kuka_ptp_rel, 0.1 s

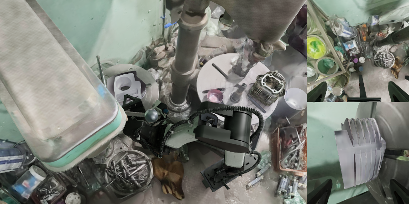R joints 48 105 40 32 47 115, 363 -93 57, 93 -6 -37, -37 3 -93, 92. L joints 13 77 98 -84 6 11, 272 356 284, 46 0 -89, 1 -100 1, 94. Camera -11 18 947, 36 -20 -91, -49 -87 0

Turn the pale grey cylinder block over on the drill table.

R: PTP_REL {A1 -0.71, A2 0.63, A3 0.67, A4 0.25, A5 -0.55, A6 -0.55}
R: GRIP(93.5)
